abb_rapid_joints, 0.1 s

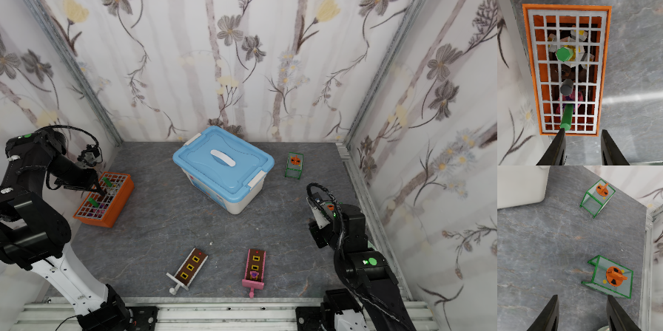R joints 6 40 33 -34 1 -24, 251 -284 171, 76 6 -64, 34 -88 33, 45. L joints 26 113 108 -79 6 34, 361 470 167, 13 -4 -99, -13 -99 2, 35. Camera -57 -60 803, 63 -1 -77, 0 -100 1
T_ROB_R: MoveAbsJ [5.7,39.5,33.3,-33.6,1.3,-24.3], vmax, fine, tool0;
T_ROB_R: g_MoveTo 45.3;
T_ROB_L: MoveAbsJ [25.8,113.5,108.1,-79.3,5.7,33.8], vmax, fine, tool0;
T_ROB_L: g_MoveTo 34.8;

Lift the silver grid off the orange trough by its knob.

T_ROB_R: g_MoveTo 45.2;
T_ROB_L: MoveAbsJ [26.3,116.3,110.8,-77.1,5.8,34.8], vmax, fine, tool0;
T_ROB_L: g_MoveTo 33.9;
